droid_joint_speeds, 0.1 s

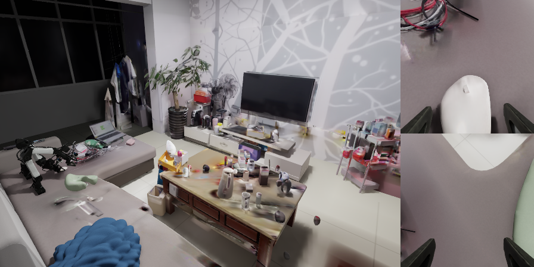R joints 2 82 59 -31 13 38, 375 -221 157, 58 -20 -79, -57 -79 -22, 81. L joints -52 100 30 19 -40 -37, 294 3 29, 81 1 -58, 1 -100 -1, 83. Camera -313 -2601 1367, 71 59 -39, 64 -77 0

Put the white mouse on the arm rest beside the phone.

[0.00, 0.00, 0.00, 0.00, 0.00, 0.00, 0.13, -0.01, -0.01, -0.01, -0.04, 0.02, -0.02, 0.13]
